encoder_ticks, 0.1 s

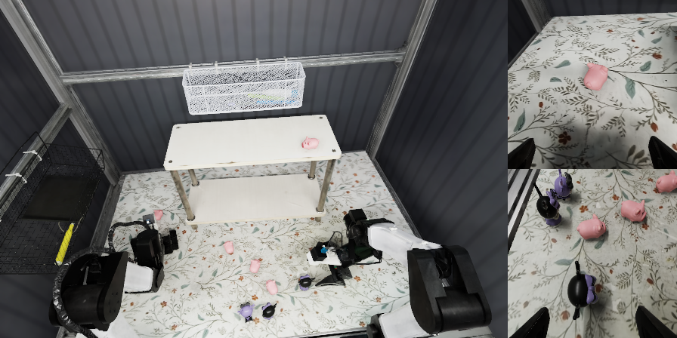R joints 0 83 40 -51 -48 -98, 198 -176 77, -5 75 -66, 100 9 3, 74. L joints -3 99 25 47 -15 -2, 397 330 48, 86 22 -45, 20 -98 -10, 94. Camera -120 10 874, 69 -4 -72, -10 -99 -4
2051,2996,2506,1470,1499,937,74,2015,3179,2333,2579,1880,2030,94

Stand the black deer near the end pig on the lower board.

2108,3026,2455,1611,1492,1016,75,2015,3179,2333,2579,1880,2030,94
